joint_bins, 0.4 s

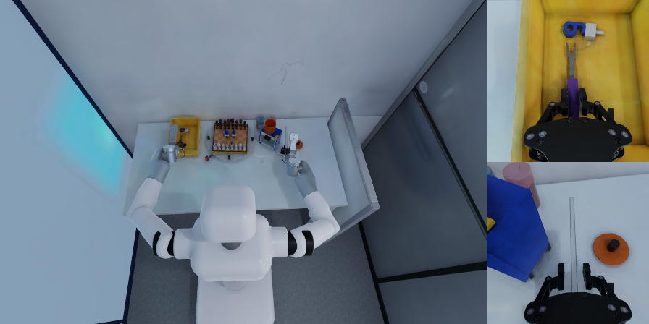R joints 29 38 -36 -82 62 28 -29, 617 -304 49, 82 -5 -58, -6 -100 0, 26. L joints -45 38 45 -67 -68 39 22, 646 334 38, 70 4 -71, 4 -100 -1, 16. Camera -175 -29 1339, 47 -1 -88, 0 -100 1

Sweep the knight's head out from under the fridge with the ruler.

128 128 128 128 128 128 128 95 128 128 128 129 128 128 128 2
